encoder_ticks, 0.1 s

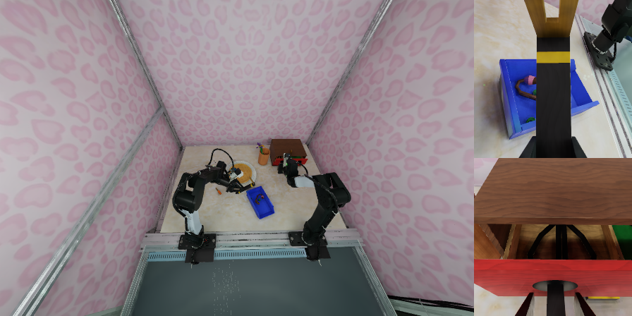R joints 9 103 44 31 10 4, 468 -257 85, 88 -3 -47, -3 -100 1, 31. L joints -19 105 63 -41 68 55, 258 52 123, -26 -89 -38, -89 7 44, 24. Camera -134 87 887, 64 -1 -77, -2 -100 -1
2153,3219,2550,2399,2159,2099,31,1834,3239,2760,1577,2822,2675,24

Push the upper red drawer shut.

2151,3233,2588,2422,2159,2092,32,1834,3239,2760,1577,2824,2675,13
